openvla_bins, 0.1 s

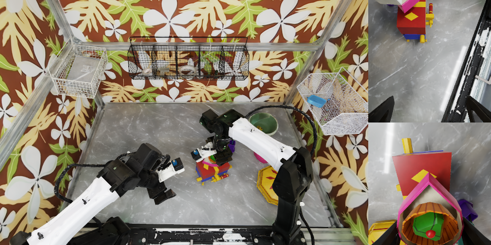R 138 146 829, 0 62 79, -33 -74 58, 71. L -57 221 710, 52 37 77, 37 71 -60, 92. Camera 888, 0 -63 -78

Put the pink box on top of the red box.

128 128 128 127 128 128 178 128 128 128 128 128 128 255
